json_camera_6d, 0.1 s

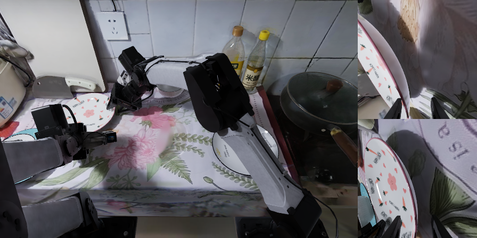R -227 -37 698, -71 47 52, 69 30 66, 41. L -311 60 627, -22 -4 97, 7 100 6, 39. Camera 544, -1 -64 -77
{"right": {"position": [-0.227, -0.037, 0.698], "rotation": [-0.156, -0.827, 0.541, 0.686, 0.303, 0.662], "gripper": 0.041}, "left": {"position": [-0.311, 0.060, 0.627], "rotation": [0.973, -0.085, 0.216, 0.074, 0.995, 0.062], "gripper": 0.039}}

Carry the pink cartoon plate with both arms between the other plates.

{"right": {"position": [-0.230, -0.038, 0.702], "rotation": [-0.132, -0.830, 0.542, 0.692, 0.315, 0.650], "gripper": 0.028}, "left": {"position": [-0.314, 0.051, 0.630], "rotation": [0.972, -0.084, 0.221, 0.068, 0.995, 0.080], "gripper": 0.028}}
